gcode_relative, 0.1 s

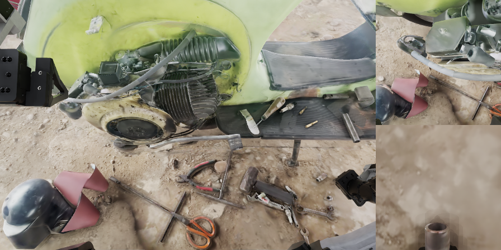R 247 -565 17, 43 -13 -89, -75 -61 -27, 19. L 268 257 506, 45 0 -89, 1 -100 0, 92. Camera 55 0 755, 52 0 -86, 0 -100 0

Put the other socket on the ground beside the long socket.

T1 G91 G1 X0.0 Y0.0 Z0.0 A0.0 B0.0 C0.0 S4.1
